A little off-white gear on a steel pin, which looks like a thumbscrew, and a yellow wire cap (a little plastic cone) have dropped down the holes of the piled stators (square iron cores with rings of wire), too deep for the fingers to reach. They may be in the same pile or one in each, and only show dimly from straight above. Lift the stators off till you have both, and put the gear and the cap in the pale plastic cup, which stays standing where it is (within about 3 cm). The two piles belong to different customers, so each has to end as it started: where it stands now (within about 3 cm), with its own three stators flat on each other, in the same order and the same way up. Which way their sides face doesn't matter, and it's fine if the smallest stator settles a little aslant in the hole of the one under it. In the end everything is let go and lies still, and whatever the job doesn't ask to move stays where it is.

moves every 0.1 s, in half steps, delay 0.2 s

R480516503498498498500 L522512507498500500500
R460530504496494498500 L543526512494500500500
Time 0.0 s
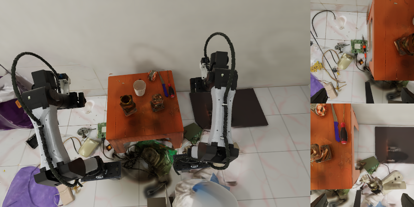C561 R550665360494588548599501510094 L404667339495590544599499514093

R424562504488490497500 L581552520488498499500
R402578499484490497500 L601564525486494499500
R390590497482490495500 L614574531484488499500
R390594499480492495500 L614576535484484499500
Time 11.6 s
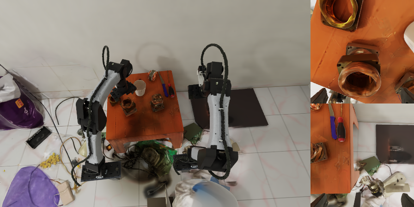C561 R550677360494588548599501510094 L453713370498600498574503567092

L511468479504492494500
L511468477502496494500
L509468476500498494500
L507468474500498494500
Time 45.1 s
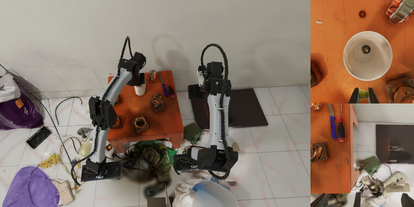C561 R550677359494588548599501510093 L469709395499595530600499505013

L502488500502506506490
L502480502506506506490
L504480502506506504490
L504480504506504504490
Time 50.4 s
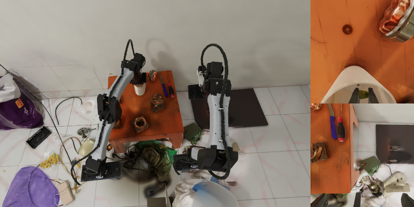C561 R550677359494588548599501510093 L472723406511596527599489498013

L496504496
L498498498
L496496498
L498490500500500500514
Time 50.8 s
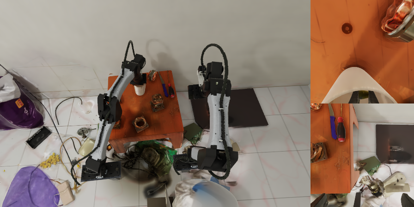C561 R550677359494588548599501510093 L472725406510596527599490499013

L500486504502500500507
L500456508512500495505
L502438508518500493500
L500402500526500491500
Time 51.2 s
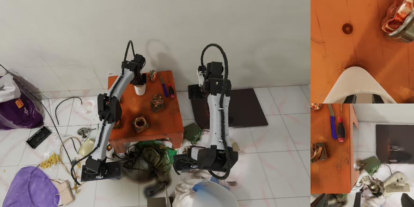C561 R550677359494588548599501510093 L472724407511595528599489499020

L502360502535500488500
L503368470524492491500
L501398440506486496500
L503452392482474503540
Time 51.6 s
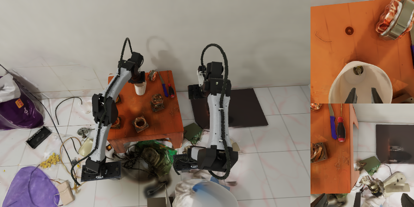C561 R550677359494588548599501510093 L471709404514592538599486498020

L503494356460466508540
L508514325450464510540
L503508320448460511534
L498508326454456508524
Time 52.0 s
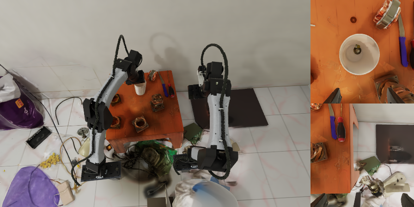C561 R550677359494588548599501510093 L472702387510595529598486512069

L496508338460454508508
L499536348468454506500
L505560360474456501500
L506584376480460501500
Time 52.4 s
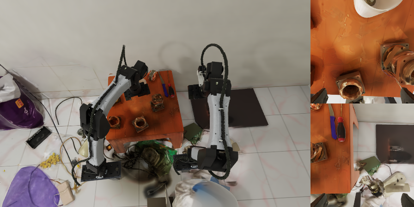C561 R550677359494588548599501510093 L472704362503599511594494533092

L513590399486464499500
L513578435492474498500
L508562460494484498500
L509532486500490498500
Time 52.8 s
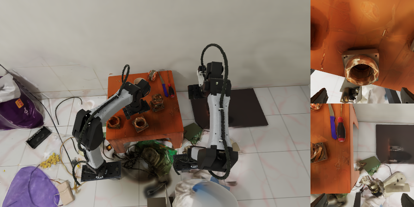C561 R550677359494588548599501510093 L471719343499600499588502548092

L508512492
L508500494
L503500488
L501500484
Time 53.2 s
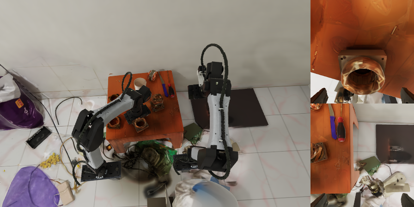C561 R550677359494588548599501510093 L472723343501600500586499552092

L499500482
L499498484
L497500488
L496500490
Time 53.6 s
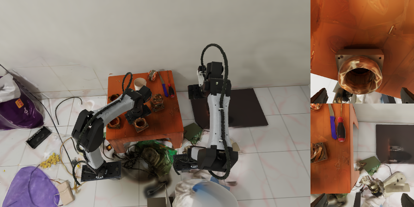C561 R550677359494588548599501510093 L473723342501600501586499551092

L496500494
L496500496
hold
hold
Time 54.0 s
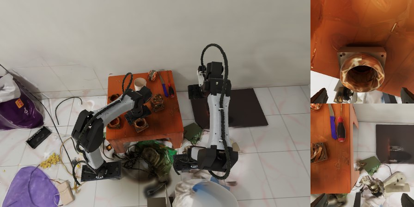C561 R550677359494588548599501510093 L472723341500600499586500552092

hold
hold
L504520504502502498500
L510540508504502496500
L510564508
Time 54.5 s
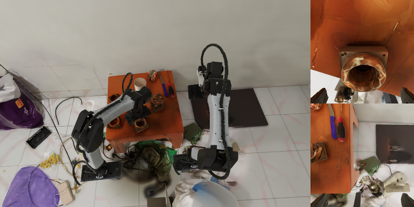C561 R550677359494588548599501510093 L472723341500600499586501552092

L513576511504502496500
L510576510
L508574508500502498500
L508554508
